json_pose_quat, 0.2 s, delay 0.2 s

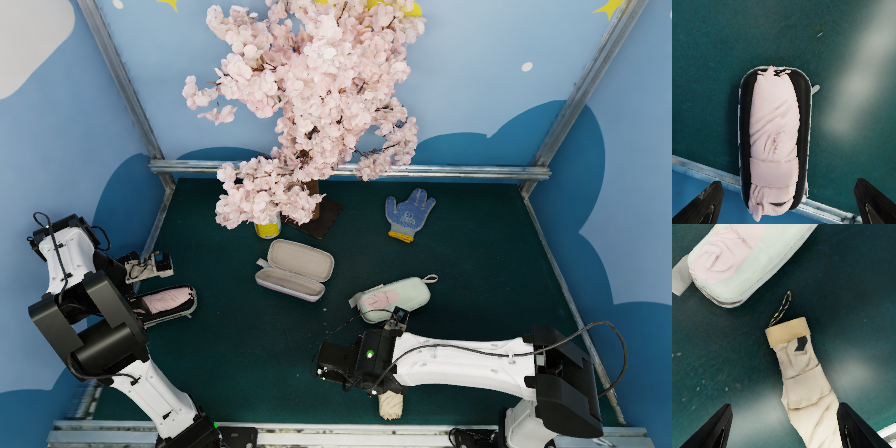R 151 -55 92, 44 -20 -88, -43 -91 0, 76. L 285 481 109, 10 -26 -96, -93 -36 0, 91. Camera -113 63 885, 62 -2 -79, 0 -100 2
{"right": {"position": [0.151, -0.055, 0.092], "rotation": [0.054, 0.945, -0.211, 0.243], "gripper": 0.076}, "left": {"position": [0.285, 0.481, 0.109], "rotation": [0.080, 0.818, -0.559, 0.113], "gripper": 0.091}}

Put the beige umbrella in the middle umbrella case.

{"right": {"position": [0.132, -0.067, 0.098], "rotation": [0.105, 0.945, -0.137, 0.279]}, "left": {"position": [0.286, 0.482, 0.107], "rotation": [0.080, 0.819, -0.556, 0.112]}}
